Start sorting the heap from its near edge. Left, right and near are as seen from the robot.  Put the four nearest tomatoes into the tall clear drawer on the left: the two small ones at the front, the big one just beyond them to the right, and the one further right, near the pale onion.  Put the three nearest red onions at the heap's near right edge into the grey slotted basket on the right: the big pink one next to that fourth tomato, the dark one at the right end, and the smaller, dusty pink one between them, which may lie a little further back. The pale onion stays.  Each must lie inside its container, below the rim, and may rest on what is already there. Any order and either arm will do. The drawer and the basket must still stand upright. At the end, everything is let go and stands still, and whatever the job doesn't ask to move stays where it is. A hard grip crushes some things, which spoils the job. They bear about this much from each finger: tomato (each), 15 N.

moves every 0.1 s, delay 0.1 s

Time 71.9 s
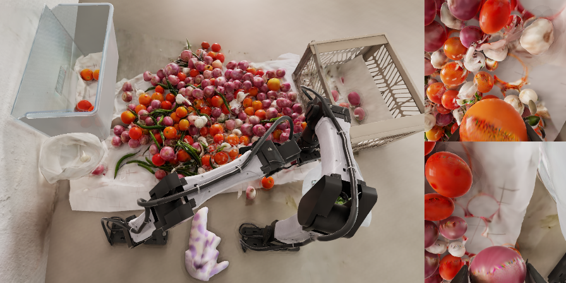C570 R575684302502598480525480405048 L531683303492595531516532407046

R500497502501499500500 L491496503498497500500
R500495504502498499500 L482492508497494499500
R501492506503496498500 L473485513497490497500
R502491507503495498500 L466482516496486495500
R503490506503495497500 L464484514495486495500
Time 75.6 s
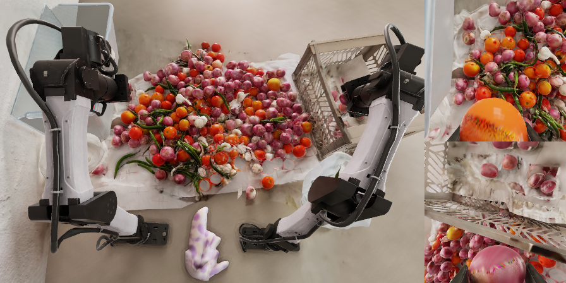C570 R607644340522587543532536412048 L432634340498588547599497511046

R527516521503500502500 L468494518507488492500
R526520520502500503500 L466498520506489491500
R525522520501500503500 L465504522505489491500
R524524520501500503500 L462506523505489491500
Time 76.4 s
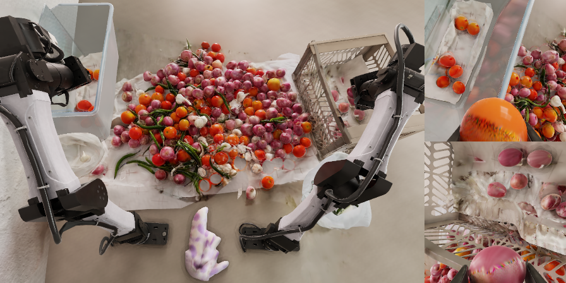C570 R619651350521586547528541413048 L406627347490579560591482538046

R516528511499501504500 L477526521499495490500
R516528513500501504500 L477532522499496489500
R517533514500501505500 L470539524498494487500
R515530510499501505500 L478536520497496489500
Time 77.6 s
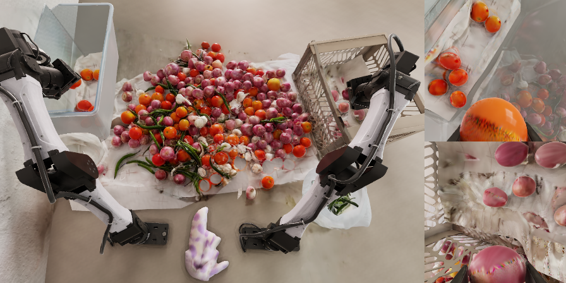C570 R625667358514588546524542412048 L386650358497585553576468556046

R509539502496500505500 L492548515495500490500
R508535501497499505500 L493549516495500491500
R508540501496498505500 L492554517495500491500
R508542500495498506500 L493547513495500492500
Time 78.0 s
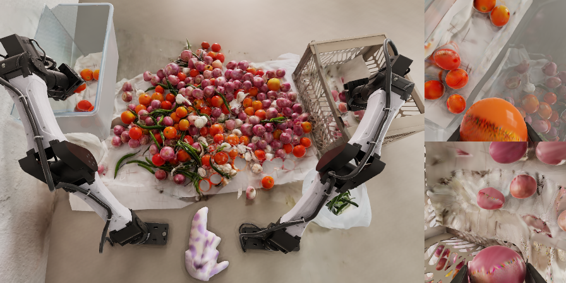C570 R626673360511589544522541412048 L384662361501588548573466559046

R507546500494497505500 L494549512495500492500
R507544501495496504500 L494550513496500492500
R507540500495495503500 L494553514496500492500
R506540500496494502500 L494557512495500492500
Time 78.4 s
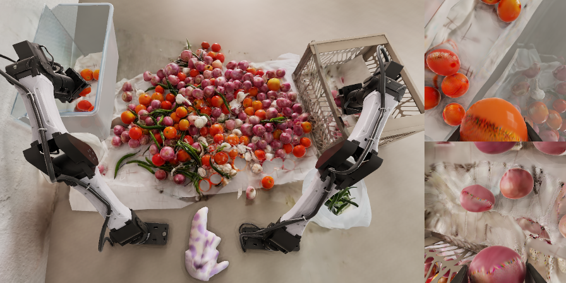C570 R626683360507591540522538410048 L383673364504590544571467561046

R506539499496493502500 L495554511495500493500
R505537498496494502500 L496547510496500494500
R504539496495494503500 L497540508497500494500
R504538496495495503500 L498536508498500495500
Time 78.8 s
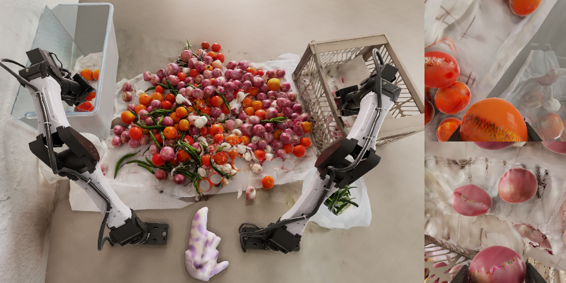C570 R626688361505592539527536411048 L381684366507592539570467564046

R504534497495496502500 L498533507499500495500
R504530497496496502500 L498532506498501495500
R505527497497497502500 L500533503497501495500
R505524497497497501500 L500534503497501494500
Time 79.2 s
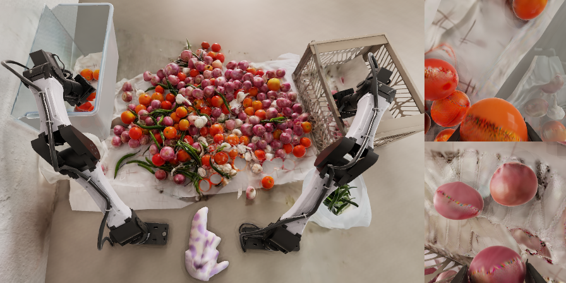C570 R626693361503593536529534410048 L380687368507591540569467564046

R504523497497497501500 L501533502497501494500
R504525498497497502500 L500533503497501495500
R504525498497497502500 L500531503498501495500
R504524497497497502500 L500527503499501495500
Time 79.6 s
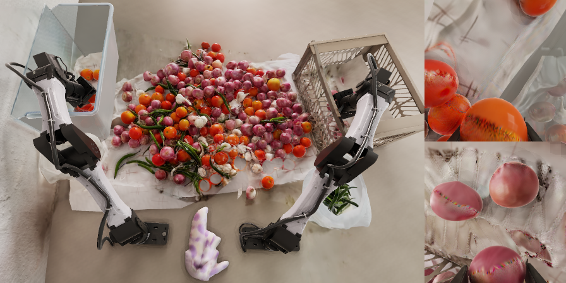C570 R626694361503593535530533410048 L380691369508592538569468565046

R504520497498498502500 L501524502499501495500
R504518497 L502524501498501495500
R504517497 L502524501498501495500
R504518497 L502524501498501495500
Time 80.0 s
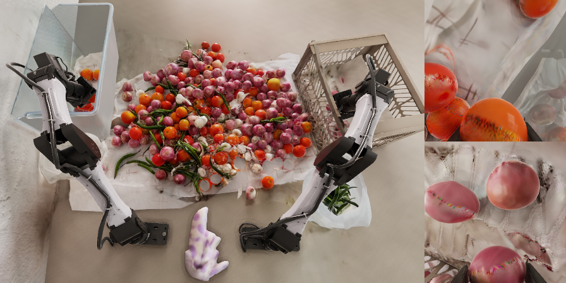C570 R626696361502594535531532411048 L380691369507592539569467565046

R504517497 L502524501498501495500
R503514497 L501521500498501496500
R501508498 L500512500
R499503499 L499503501
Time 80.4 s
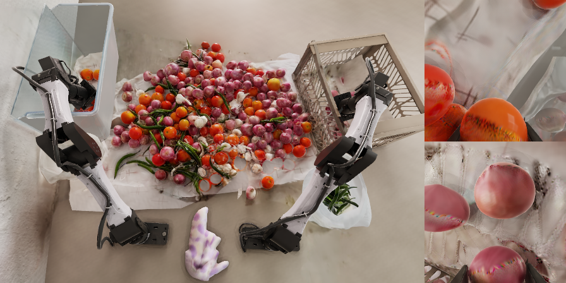C570 R627699360501594534531532410048 L381697369511593536568467565046

R498503499
R499502499
hold
hold
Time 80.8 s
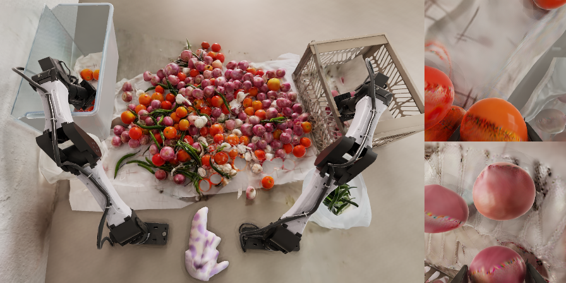C570 R627700360500594534531532411048 L381697369512592537568466565046

hold
R499500499499500500514 L500500499500500500517
R499500499499500500509 L500499499500500500517
L500499499500500500509
L500499498
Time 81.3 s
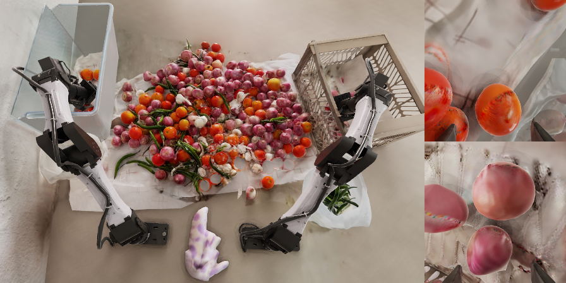C570 R627700360500594534531532410058 L381697370512592537568465565062

L500500498
L500500498
R501497501 L500500498
R501496502 L500500498
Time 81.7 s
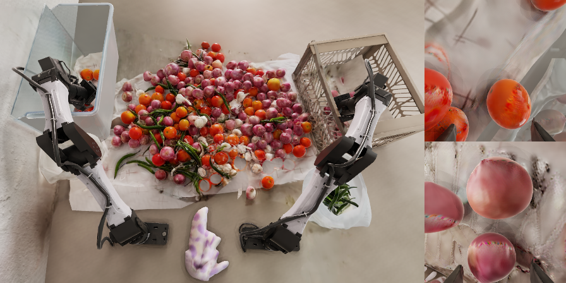C570 R626701359500595533531531410057 L381697370512592537568465565062

R501496502 L500500498
R501497502 L500500498
L500500498
L500500498
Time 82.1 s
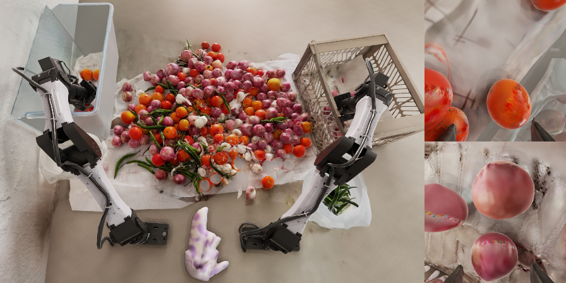C570 R627700360500594533531532410057 L381697370512592537568465565062

L500500498
hold
L500498499
L500498499
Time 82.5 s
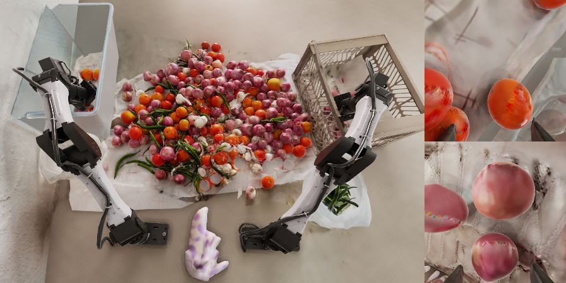C570 R627700360500594533531532410057 L381698369512592537568465565062

L500498499
L500498499
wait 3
R500498500 L501488498501499500500
R501496500501501500500 L503478497501497501500
R501494500502502499500 L505464495502495501500
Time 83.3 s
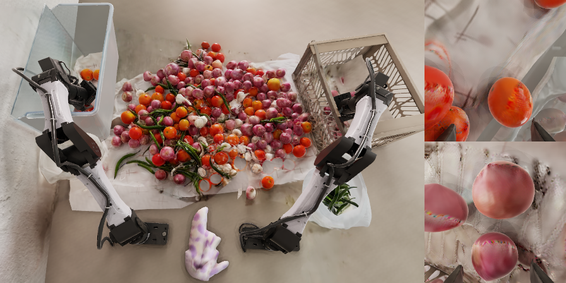C570 R627700360500594533531532410057 L381697369512592536568465565062

R501492500502502499500 L505453496504494502500
R499491498 L504458498505494502500
R500482499503503500500 L506457498506493502500
R501479499503503499500 L508459497505492501500
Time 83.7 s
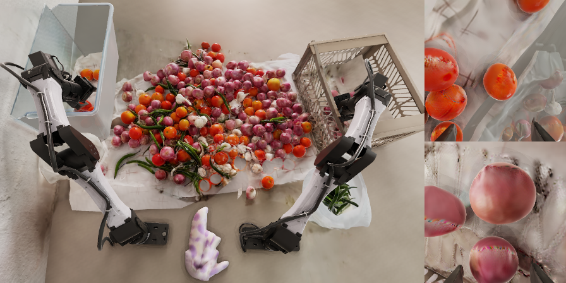C570 R627701360500594533531532410057 L382686366510591539566465567062

R501477499504503499500 L507462498504493501500
R501474499504504499500 L509458497505493501500
R501470500505504499500 L509454497507492501500
R502466500506505498500 L510448497508492502500
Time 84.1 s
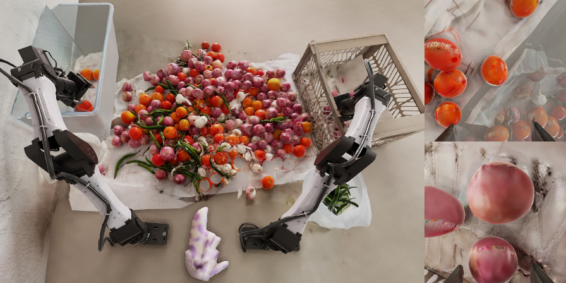C570 R627701360500594533530532410057 L382676363506590542561463570062

R503463500506505498500 L513447494508492502500
R503461500506505497500 L515451494507493502500
R503462500507504497500 L517454493506494502500
R503465499506504498500 L515469497504496501500
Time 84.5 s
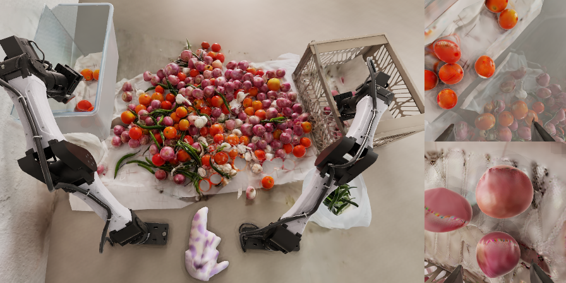C570 R627698360501594535527534410057 L384659360501587550557459571062

R502464499506504498500 L517469497505498503500
R502465498506504498500 L521466495505499504500
R503464498506504497500 L526459491505499505500
R502465498506504497500 L522465494505499504500
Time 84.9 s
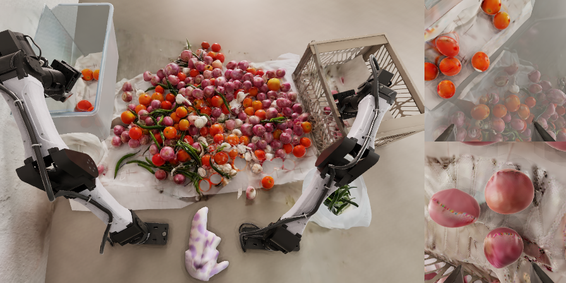C570 R627694361503593537526535410057 L388650357497585553557458571062

R502465498506504497500 L524470493503502505500
R501466497505504497500 L528476491501504507500
R502466497505504497500 L534475490500507509500
R502469497505503497500 L527479493501506507500
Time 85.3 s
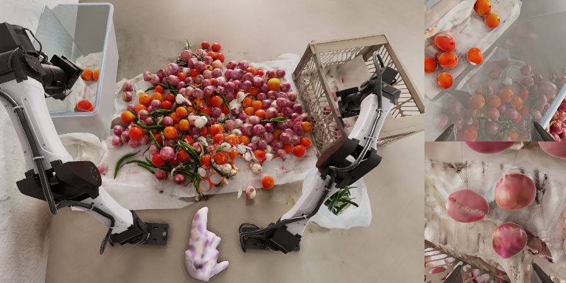C570 R627689361505591540525538411057 L395641353494583555561460568062

R501467496505503496500 L527481492501508509500
R501465495505502495500 L531486490499511510500
R500464495505502495500 L537487489497513510500
R500463496505502494500 L541488488497515510500
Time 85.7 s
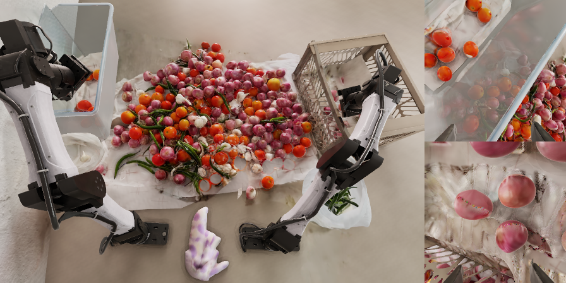C570 R628686361506591542525539411057 L404635349493583555570465562062

R499464495505502494500 L541491488497515510500
R499466494504501493500 L541495488497515509500
R498466493504501493500 L541499489496515507500
R498467493504500493500 L541502488495515506500
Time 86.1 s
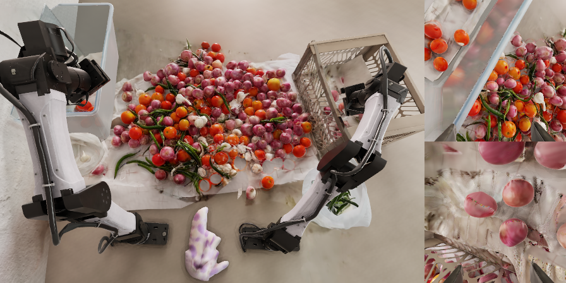C570 R628680360510589544526540412057 L418632344495584554581473551062

R497467493503499493500 L543505488495516506500
R497471495503499494500 L531503493497512505500
R495472494503498494500 L531503492497512504500
R494472493503498493500 L534505490496512504500
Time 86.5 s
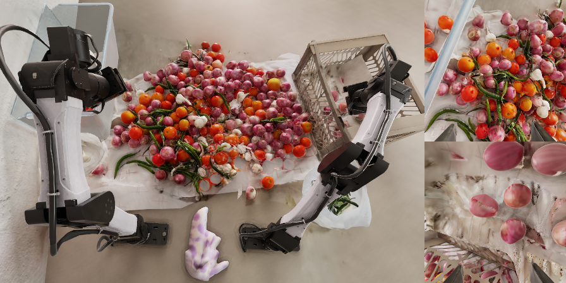C570 R629676359514588545527540412057 L430634340499587550589479540062

R493469493503497493500 L542508488495515503500
R493471495503498493500 L531505492497511503500
R493472494503497493500 L531505492497511503500
R493474492502497493500 L535507490496513503500
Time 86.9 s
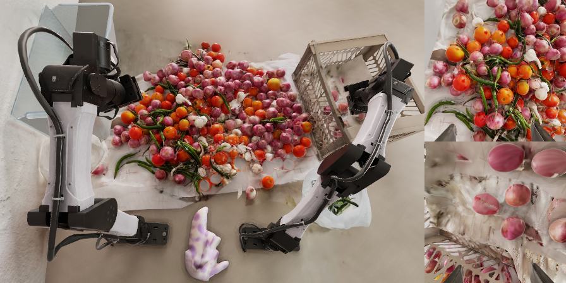C570 R628673358516588545530539413057 L440637336503589545594482529062

R493472492502496493500 L542510487495515503500
R494474493502497494500 L530506491497511502500
R493474493502497494500 L530506491497511502500
R492475491502497494500 L533508489497513502500
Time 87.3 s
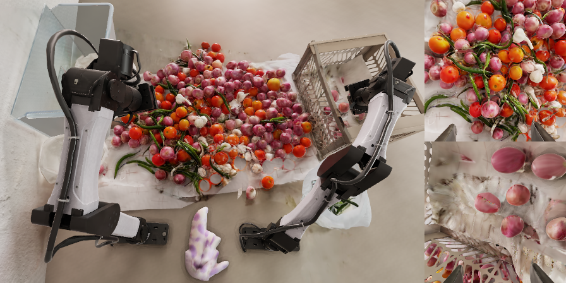C570 R627670357518587546534538414057 L451640332507592540597485518062

R491474489502496493500 L542511485496516503500
R493475491502497494500 L530507490498512502500
R493474492503497493500 L530506490498511502500
R492476491502496493500 L533507488498513502500
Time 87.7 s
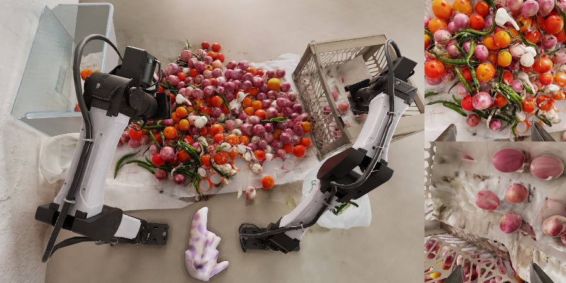C570 R626668355519587546537537415057 L461643328510593534599488505062

R491475490502496493500 L542510485497516503500
R492476492502497494500 L530507490498511502500
R493476491503497494500 L529508490498511502500
R492477490502496494500 L533511488497512503500
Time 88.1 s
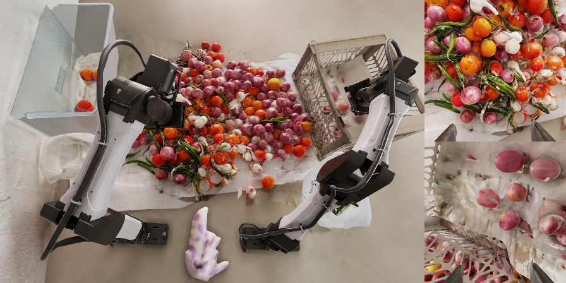C570 R625665353521586546541535416057 L471646323513594530599489492062

R491476488502496493500 L542514485496516504500
R492478490502497494500 L531511490497512503500
R492478490503497494500 L529516491496511504500
R492478490503496494500 L533520489495512505500
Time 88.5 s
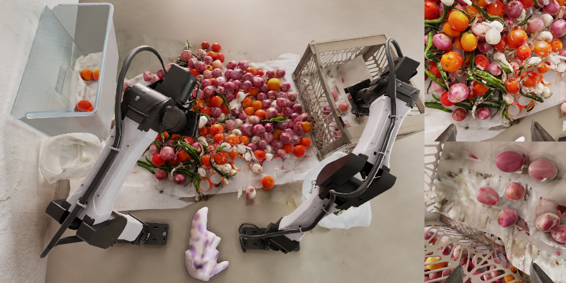C570 R624663352522586547544534417057 L481647318515595527597490480062

R491478488502496493500 L542523486494515505500
R492479490502497494500 L533520490495512504500
R492479490502497494500 L532519490496512504500
R491479489502496494500 L536519487496513504500
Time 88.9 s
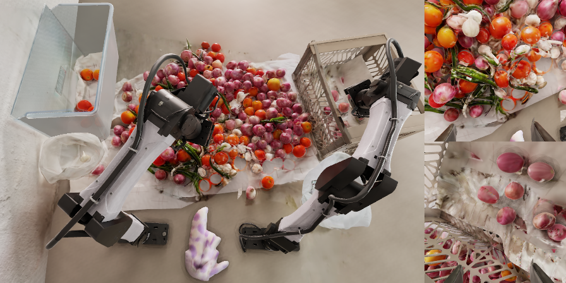C570 R622661350523585548548533418057 L490651313515596522594492468062

R490479487502496493500 L544522484496515505500
R491480489503496494500 L535519489497512504500
R491479489503497493500 L535517490498511503500
R491481488502496494500 L538515489500512502500
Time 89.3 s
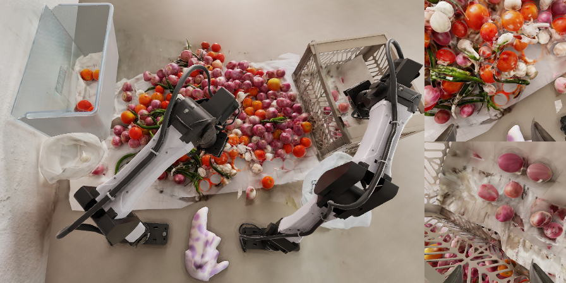C570 R621658348525584548551531420057 L500656307514598516589494456062

R490481487502496494500 L545518486500514502500
R492482489502497494500 L537516490500511502500
R491482489502497494500 L536515490500511502500
R491482488502497494500 L539515489501511501500
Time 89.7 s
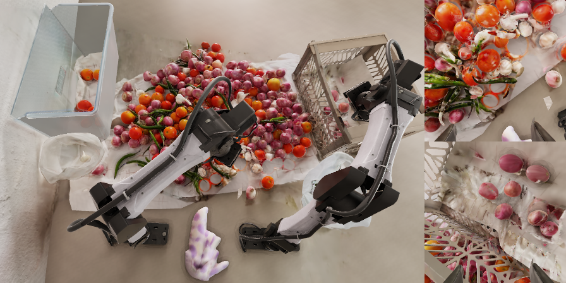C570 R620656345526583549555529422057 L510660302514598513583495445062

R490482486502496493500 L547516485501513501500
R491482488503497494500 L538512489501511500500
R491483488503497494500 L538512490502510500500
R491484488502497494500 L541513489503511499500
